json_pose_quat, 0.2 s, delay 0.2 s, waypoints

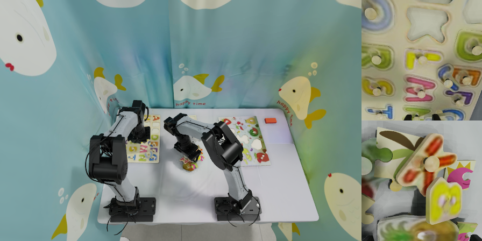R 227 -25 29, -23 -22 -95, -67 -67 32, 82. L 291 210 69, -1 1 -100, 8 -100 -1, 19. Camera -115 18 930, 52 0 -85, -1 -100 0
{"right": {"position": [0.227, -0.025, 0.029], "rotation": [0.147, 0.912, -0.376, -0.065], "gripper": 0.082}, "left": {"position": [0.291, 0.210, 0.069], "rotation": [0.004, -0.999, -0.038, 0.006], "gripper": 0.019}}

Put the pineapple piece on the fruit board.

{"right": {"position": [0.225, -0.026, 0.021], "rotation": [0.148, 0.908, -0.387, -0.067], "gripper": 0.083}, "left": {"position": [0.291, 0.211, 0.069], "rotation": [0.002, -0.999, -0.042, 0.007], "gripper": 0.018}}
